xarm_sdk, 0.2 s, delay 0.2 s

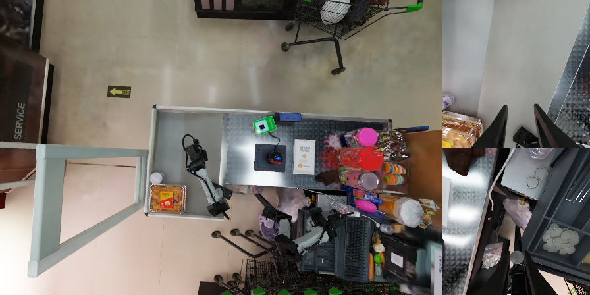R 145 -382 140, 13 -15 -98, -75 -66 0, 21. L 195 452 141, 20 14 -97, 57 -82 0, 40. Camera 248 322 1308, 4 1 -100, 40 -92 0
right.set_servo_cartesian([145.2, -381.7, 140.0, 180.0, -11.1, -49.0])
right.set_gripper_position(194)
left.set_servo_cartesian([195.4, 451.6, 140.9, 179.9, -14.4, 35.0])
left.set_gripper_position(363)

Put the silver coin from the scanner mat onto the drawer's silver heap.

right.set_servo_cartesian([59.7, -433.8, 122.5, 179.9, -8.5, -62.9])
right.set_gripper_position(162)
left.set_servo_cartesian([195.5, 451.5, 140.8, 179.9, -14.4, 34.9])
left.set_gripper_position(362)
